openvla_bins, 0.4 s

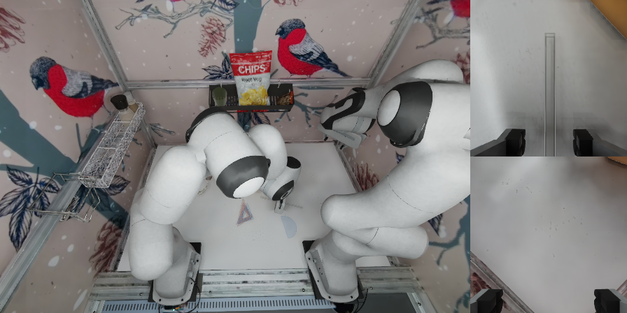R 482 -67 956, 0 65 76, -71 -53 46, 73. L 217 207 953, 1 66 75, 29 -72 63, 38. Camera 894, -1 -65 -76

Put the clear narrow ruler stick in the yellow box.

128 128 128 128 128 128 242 128 134 135 128 128 128 127
